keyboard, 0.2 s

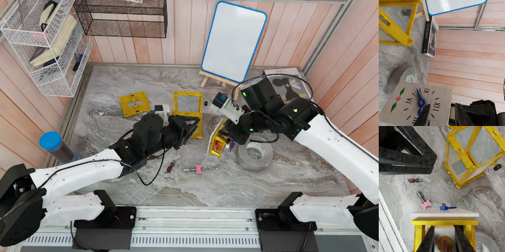R 121 594 371, -51 80 32, 53 0 85, 20. L 32 605 397, 77 23 59, 17 -97 15, 27. Camera 839, 2 84 54, 100 -2 0

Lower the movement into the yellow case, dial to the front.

R> r3 w2 e7 x20 L> a17 r15 w30 i3 j12 x2
